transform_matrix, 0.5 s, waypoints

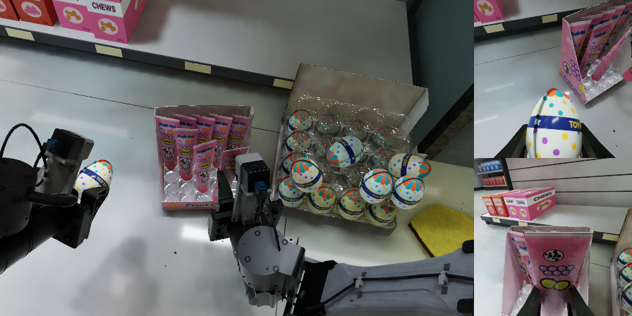R 263 -43 157, 97 23 -11, 22 -97 -6, 26. L 246 164 147, 72 -38 -58, -46 -89 -1, 49. Camera -29 11 700, 51 -10 -86, -4 -99 10
right matrix: 0.126 0.219 0.967 0.263 -0.036 -0.974 0.226 -0.043 0.991 -0.064 -0.115 0.157; gripper: 0.026
left matrix: 0.510 -0.464 0.724 0.246 -0.272 -0.886 -0.376 0.164 0.816 -0.005 -0.578 0.147; gripper: 0.049

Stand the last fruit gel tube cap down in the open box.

right matrix: 0.124 0.226 0.966 0.276 0.023 -0.974 0.225 -0.042 0.992 -0.006 -0.126 0.140; gripper: 0.020
left matrix: 0.509 -0.471 0.720 0.246 -0.274 -0.882 -0.383 0.165 0.816 -0.002 -0.578 0.147; gripper: 0.043
